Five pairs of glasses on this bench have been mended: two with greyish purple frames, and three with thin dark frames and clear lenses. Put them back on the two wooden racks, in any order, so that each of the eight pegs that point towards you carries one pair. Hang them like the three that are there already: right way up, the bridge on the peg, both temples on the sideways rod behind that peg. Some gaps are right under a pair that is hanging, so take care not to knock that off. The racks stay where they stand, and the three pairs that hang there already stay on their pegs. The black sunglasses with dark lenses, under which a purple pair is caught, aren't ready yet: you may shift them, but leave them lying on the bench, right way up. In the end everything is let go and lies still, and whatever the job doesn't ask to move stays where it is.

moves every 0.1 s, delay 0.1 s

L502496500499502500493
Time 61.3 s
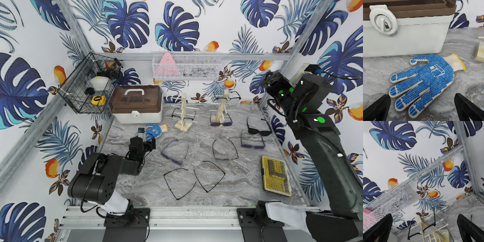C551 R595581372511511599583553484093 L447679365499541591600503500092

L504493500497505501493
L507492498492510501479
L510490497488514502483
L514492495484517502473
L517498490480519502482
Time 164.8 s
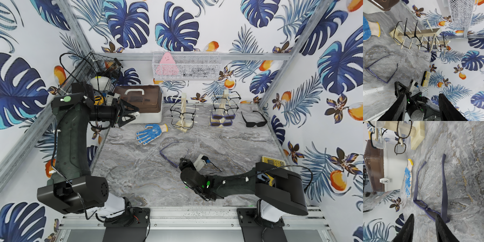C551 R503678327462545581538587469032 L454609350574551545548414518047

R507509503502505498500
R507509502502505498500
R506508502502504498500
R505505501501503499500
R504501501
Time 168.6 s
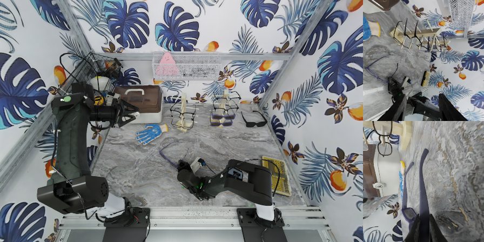C551 R500691331465542583533589469013 L454609350574551544548414518047

R501500500500500500488
R501500500500500500489
R501489499
R501479499500500501490
R501461499
R502445500
R505432501501494501490
R509430502501489499490
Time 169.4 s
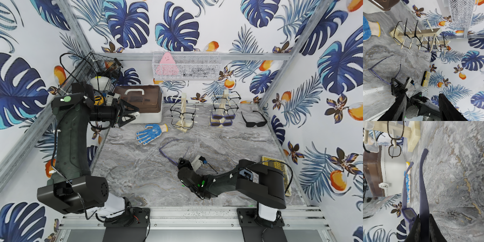C551 R500678331463541583531590470012 L454609350574551544548414518047

R513430503501484497490
R513431501501480495490
R510432498501476494490
R506429497501474494490
R504429496501473495490
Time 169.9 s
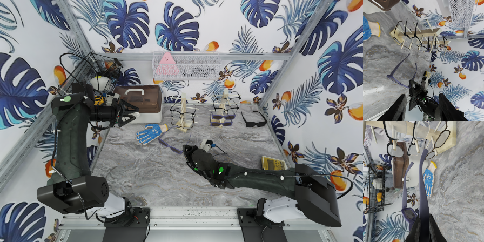C551 R505649336448538576536591479012 L454609350574551544548414518047

R504432495501473495490
R503448497500475494490
R502462499499478494490
R500481499498484495490
R499492498498488497490
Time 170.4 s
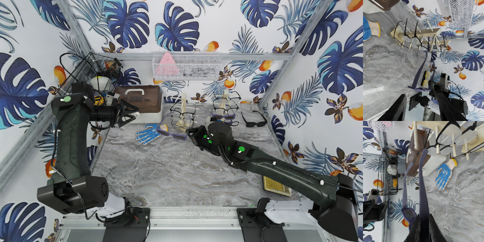C551 R508626341433539563542590490012 L454609350574551544548414518047

R497500498498492498490
R497499500499494499490
R498493503500496500490
R499487505501497502490
R499485505502498503490
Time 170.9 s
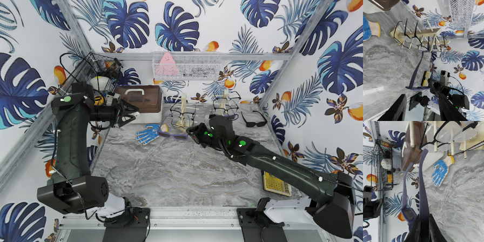C551 R508630343431544558546588489012 L454609350574551544548414518047

R498487502502498503490
R497488499502498502490
R497487498502498503490
R497486498502498503490
R498486498502499503490
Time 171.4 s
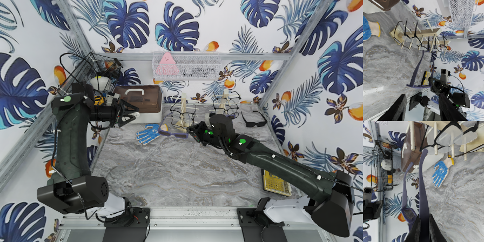C551 R508630344431544558546588489012 L454609350574551544548414518047

R498487499502499502490
R499491499
R500494499
R500498498
R501498498
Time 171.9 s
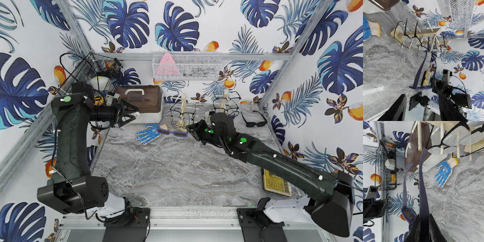C551 R508627344430542558545589491012 L454609350574551544548414518047

R501498499
R502498499
R501498499
R501498499
R501498500
R501498500
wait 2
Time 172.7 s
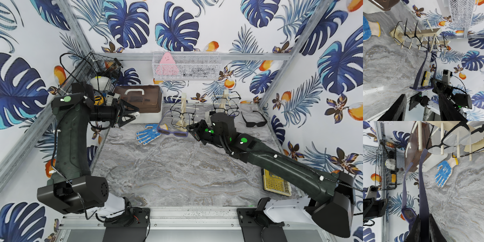C551 R508626343430541558545589491012 L454609350574551544548414518047

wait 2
R501499504
R502498507
R507495520
R510494532
R510498542
R506506544498498499490
R501513532497497498490
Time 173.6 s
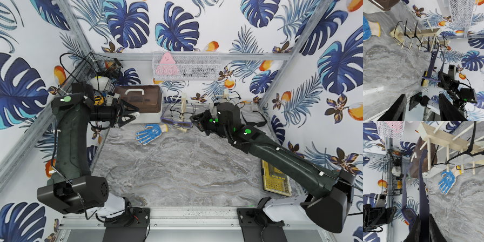C551 R513620356430538561542590493012 L454609350574551544548414518047

R501514531495496498490
R502512534494497499490
R501510532495497500490
R504515535492499500490
R504519535489498500490
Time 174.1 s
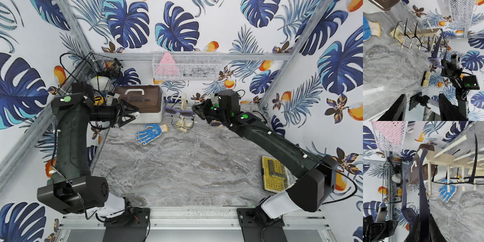C551 R516620370430539560542590490012 L454609350574551544548414518047

R501518527490498500490
R503520527490499500490
R502522522489498500490
R500520522490498500490
R500523520491499500490
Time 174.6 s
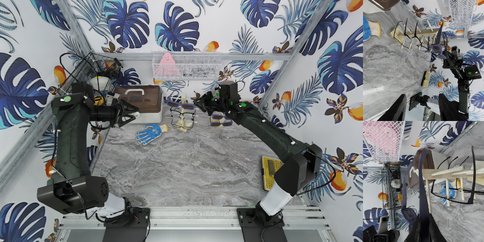C551 R517620381429542556541590485012 L454609350574551544548414518047

R502525517491499500490
R500524515491499500490
R500522514492499501490
R499520511493500500490
R499522508493500500490
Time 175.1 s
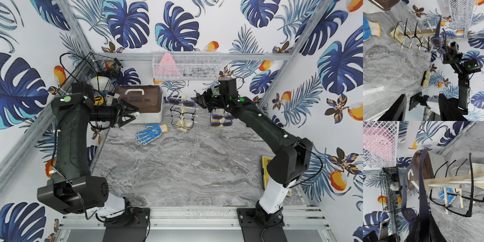C551 R518622386428544554540589481012 L454609350574551544548414518047

R499523507493500500490
R499525508493500500490
R500527509493500500490
R499525508493500500490
R499521506494500501490
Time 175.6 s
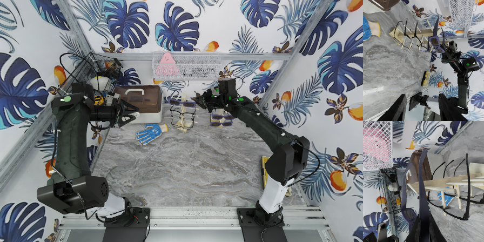C551 R519625387428545553541589479012 L454609350574551544548414518047

R498518505495500501490
R499517505495500501490
R499517505495501500490
R499517505496501500490
R499516505496501500490
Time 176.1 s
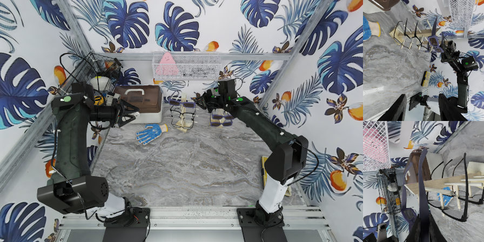C551 R518627387428546552540589477012 L454609350574551544548414518047

R499511503
R500506502
hold
hold
hold
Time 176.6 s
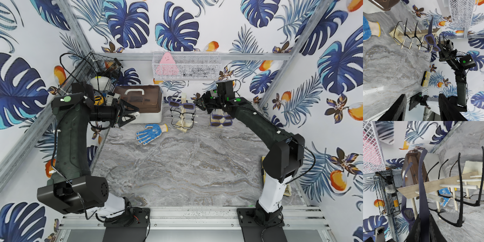C551 R519629388429548551540588474012 L454609350574551544548414518047

hold
hold
hold
hold
hold
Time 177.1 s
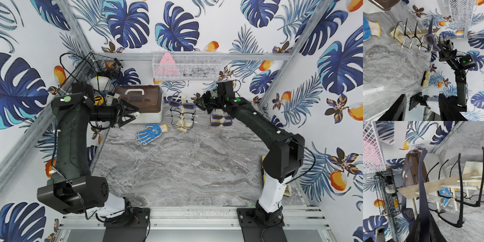C551 R518630388428547551540588474012 L454609350574551544548414518047

hold
hold
R499500499500500500540
R500500500500500500540
R500500499500500500533
R500500499500500500506
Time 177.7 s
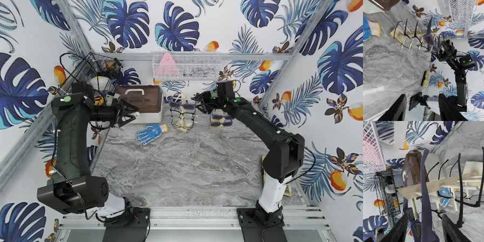C551 R518630388428547551540588474052 L454609350574551544548414518047

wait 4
R501494497501499500500
R502489494
R507485492502499500500
R513481489
R519476483
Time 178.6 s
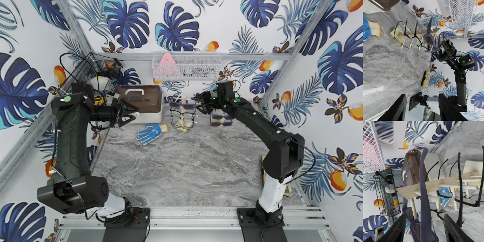C551 R519630388428547551540588474055 L454609350574551544548414518047

R523473479
R518473467503500500500
R512475458503500500500
R506482465
R511484469
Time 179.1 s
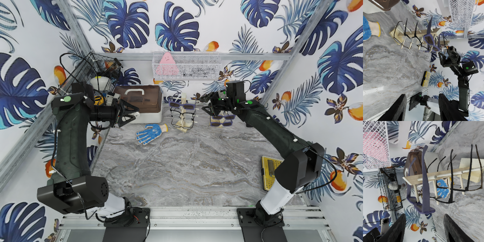C551 R526622378428546552539589475055 L454609350574551544548414518047

R517491468502499499500
R525497463
R520492470
R523491470
R524496468501499499500
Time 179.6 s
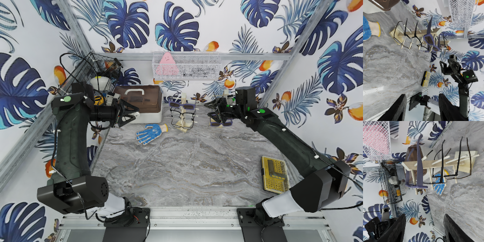C551 R532621367428546553539589476055 L454609350574551544548414518047

R527502462
R522499470
R521498468500498499500
R522500468
R524503466498498499500
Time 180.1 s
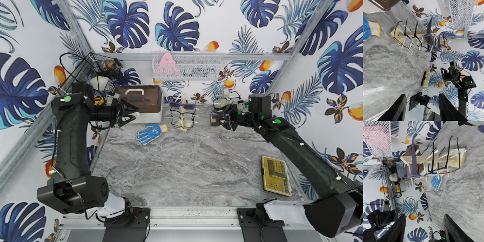C551 R543622355429545553539589476055 L454609350574551544548414518047

R520502470
R515500474
R512502476498497499500
R511504478498498499500
R510503481
